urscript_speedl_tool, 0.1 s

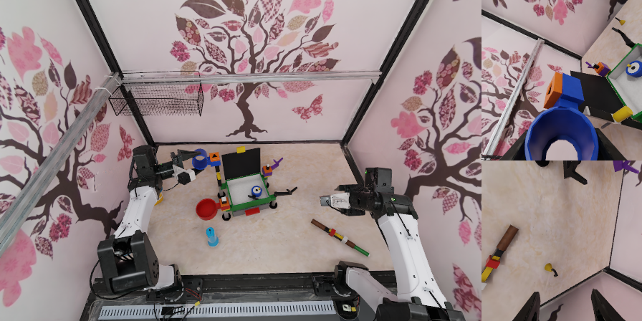R 358 671 380, -15 82 56, -3 -57 82, 54. L -160 578 480, 90 10 43, 10 90 -42, 57. Camera 888, -1 77 64, 100 1 0

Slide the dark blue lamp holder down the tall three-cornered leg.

speedl(in_tool([-0.050, -0.001, 0.012, -0.01, -0.01, 0.23]), a=5) # right
rq_move(107) # right
speedl(in_tool([-0.023, 0.005, 0.006, 0.05, 0.01, 0.07]), a=5) # left
rq_move(212) # left
